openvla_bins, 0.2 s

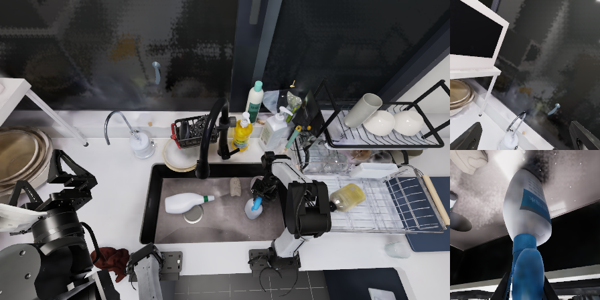R 147 224 864, -24 73 64, 86 46 -21, 29. L -329 38 349, -53 -79 31, 80 -58 -12, 95. Camera 1079, 4 -50 -87

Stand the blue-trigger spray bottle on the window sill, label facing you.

128 124 119 128 128 128 0 128 128 128 128 128 128 255
